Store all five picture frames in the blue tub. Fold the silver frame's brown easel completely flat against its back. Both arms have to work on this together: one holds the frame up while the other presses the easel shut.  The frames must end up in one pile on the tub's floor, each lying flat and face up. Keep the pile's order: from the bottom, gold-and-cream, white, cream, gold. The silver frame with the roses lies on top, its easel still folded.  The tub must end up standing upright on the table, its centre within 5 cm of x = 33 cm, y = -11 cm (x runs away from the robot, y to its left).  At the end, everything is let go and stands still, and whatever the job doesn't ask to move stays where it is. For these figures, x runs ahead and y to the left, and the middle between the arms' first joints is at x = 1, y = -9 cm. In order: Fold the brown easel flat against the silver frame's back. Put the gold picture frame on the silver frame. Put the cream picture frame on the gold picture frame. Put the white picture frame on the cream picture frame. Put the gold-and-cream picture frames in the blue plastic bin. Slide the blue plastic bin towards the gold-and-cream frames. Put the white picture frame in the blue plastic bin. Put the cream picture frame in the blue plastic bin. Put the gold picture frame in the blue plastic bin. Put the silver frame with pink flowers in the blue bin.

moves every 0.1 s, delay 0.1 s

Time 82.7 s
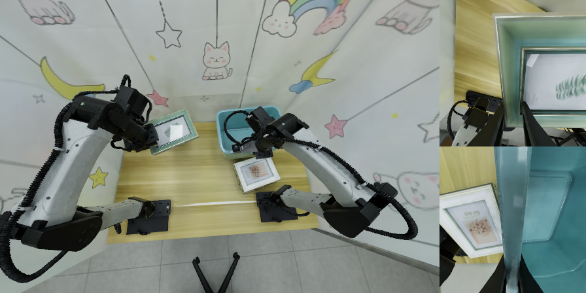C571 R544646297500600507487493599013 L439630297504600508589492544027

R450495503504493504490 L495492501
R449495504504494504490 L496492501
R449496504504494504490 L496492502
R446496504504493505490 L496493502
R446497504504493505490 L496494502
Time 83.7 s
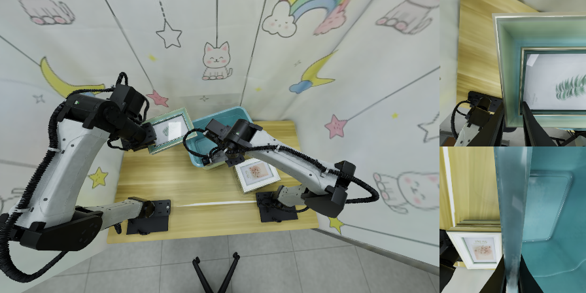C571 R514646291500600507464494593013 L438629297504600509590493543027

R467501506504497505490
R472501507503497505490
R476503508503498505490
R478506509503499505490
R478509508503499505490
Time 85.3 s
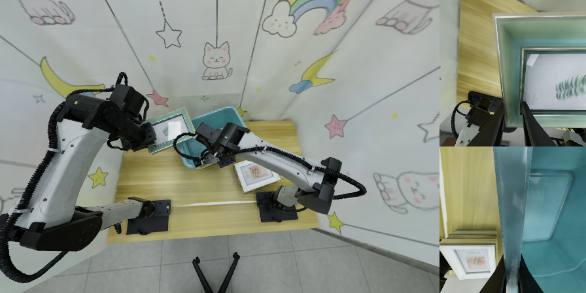C571 R506648292496599510462489592013 L438629297504599509590493543027

R496503501
R497502499
R498502498
R499501498
R499501498
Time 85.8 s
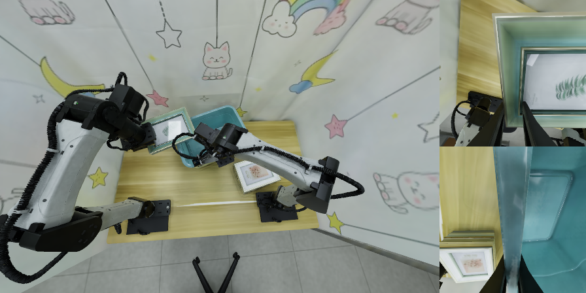C571 R505649293495599512461487591013 L438628297504599509590493543027

R499501498
R499501498
R499501498
R499501498
R499501498
R499501498
R499501498
R499500498498500500540
R499499498498500500540
R500497500500500500540
R503489505504500500516
R504472508506500501510
R504460509507501500500
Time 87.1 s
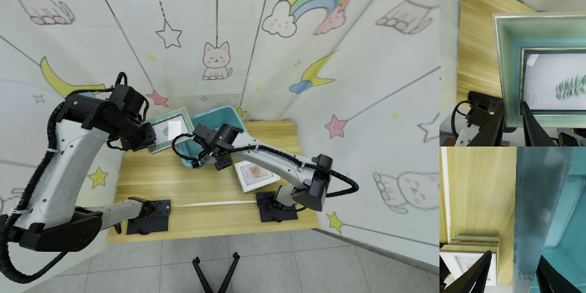C571 R503652290495600503461495592066 L438628297504599509590493543027

R506448509508501500500
R510445507507501500500
R526452500506509499500 L515500501
R539458495505517499500 L530500502
R537466495506516499500 L529500503
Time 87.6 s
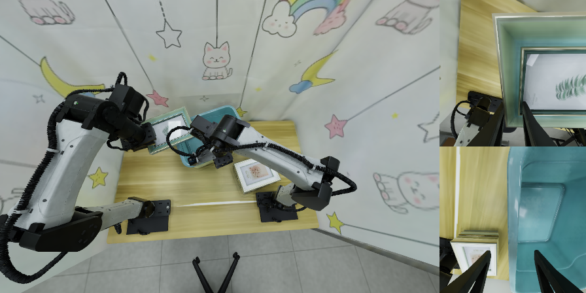C571 R502641290492600504462493592067 L439628297504599510590492543027

R543461494508520503500 L536503504
R548461494508524504500 L537507506497498501490
R542467497507521503500 L531509506496498502490
R543466496508523504500 L535508505497498502490
R545467494508525504500 L536507505498497502490
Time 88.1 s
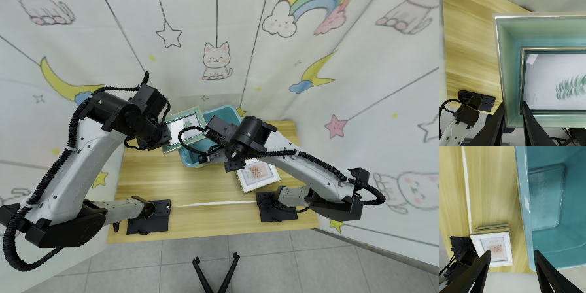C571 R513633285490599506481492598067 L452627298505599511591491541027

R540472496507521502500 L531506504498497502490
R542468496509523505500 L534508504498498501490
R543469496510524507500 L537509505498497501490
R539474498510520506500 L531508505499498501490
R541470497511522508500 L535510504498498502490
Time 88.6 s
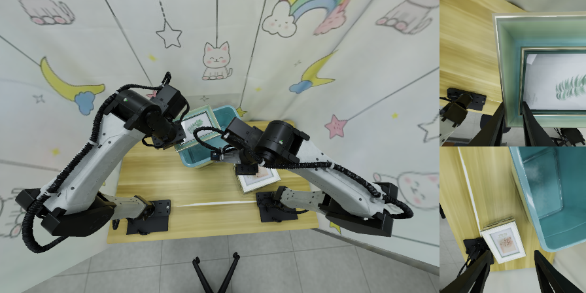C571 R524627281486599509503491600067 L465627299506599512590490541027

R542471497512524510500 L536512504498497502490
R546471496513526512500 L544514506498498502490
R548469495514527514500 L546518504497499503490
R547468496514527515500 L532524503495498505490
R547470497514528515500 L518529501494498507490
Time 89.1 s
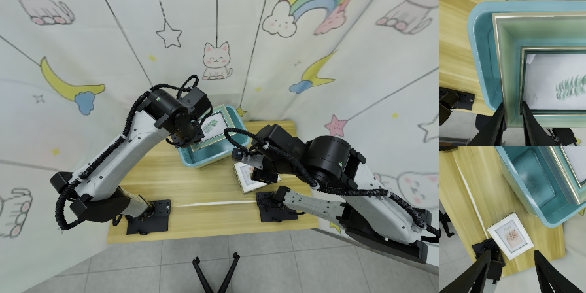C571 R536620276474595519526488596067 L480629300507599511590489541027

R547473501514528514500 L507534500494498507490
R547475504514529513500 L505538500494499507490
R548477511514531510500 L504544499495499507490
R549478516514531507500 L506548501496500505490
R549482526511532502500 L507550502498500504490
